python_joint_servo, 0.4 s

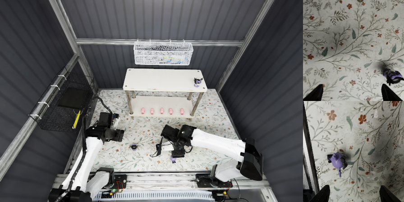R joints 60 86 66 -65 5 -36, 149 -77 110, 10 3 -99, 99 9 10, 70. L joints -6 58 50 -57 3 7, 231 277 143, 41 -9 -91, -22 -98 0, 82. Camera -118 70 885, 64 -1 -77, -1 -100 1
right.servo_j([1.041, 1.496, 1.150, -1.142, 0.085, -0.626])
right.gripper.move(0.070)
left.servo_j([-0.098, 1.016, 0.878, -1.001, 0.054, 0.125])
left.gripper.move(0.082)

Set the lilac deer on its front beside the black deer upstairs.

right.servo_j([1.069, 1.516, 1.087, -1.130, 0.040, -0.693])
